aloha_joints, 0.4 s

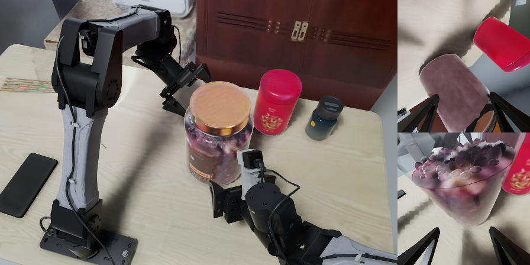R joints 61 58 9 21 21 21, 189 -24 87, 71 55 -45, 54 -83 -17, 90. L joints -4 127 104 -86 55 -18, 360 88 123, -25 -80 -55, 51 -59 63, 92. Camera -125 -28 700, 56 14 -82, 25 -97 0
[-0.071, 2.216, 1.807, -1.495, 0.960, -0.310, 1.00, 1.057, 1.005, 0.159, 0.365, 0.363, 0.367, 0.98]

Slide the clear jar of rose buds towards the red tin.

[-0.081, 2.242, 1.847, -1.533, 0.930, -0.248, 1.00, 1.317, 1.318, 0.234, 0.646, 0.911, 0.517, 0.98]
